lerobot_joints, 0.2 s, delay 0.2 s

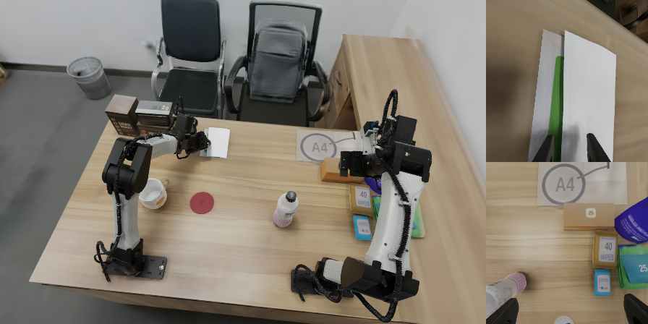R joints -12 76 98 -84 -6 -12, 272 -351 305, 48 0 -88, 2 -100 1, 94. L joints -12 122 78 -7 15 -34, 506 153 32, 54 -39 -74, 11 -84 52, 29. Camera -152 -39 942, 54 2 -84, 9 -100 3
{"right_j1.pos": -12.4, "right_j2.pos": 76.1, "right_j3.pos": 97.6, "right_j4.pos": -83.7, "right_j5.pos": -6.2, "right_j6.pos": -12.1, "right_grip.pos": 100, "left_j1.pos": -12.4, "left_j2.pos": 121.8, "left_j3.pos": 78.0, "left_j4.pos": -6.6, "left_j5.pos": 15.5, "left_j6.pos": -33.8, "left_grip.pos": 31}

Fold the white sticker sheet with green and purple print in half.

{"right_j1.pos": -12.4, "right_j2.pos": 76.1, "right_j3.pos": 97.6, "right_j4.pos": -83.7, "right_j5.pos": -6.2, "right_j6.pos": -12.1, "right_grip.pos": 100, "left_j1.pos": -20.7, "left_j2.pos": 110.3, "left_j3.pos": 88.1, "left_j4.pos": -32.2, "left_j5.pos": 0.0, "left_j6.pos": -32.6, "left_grip.pos": 32}
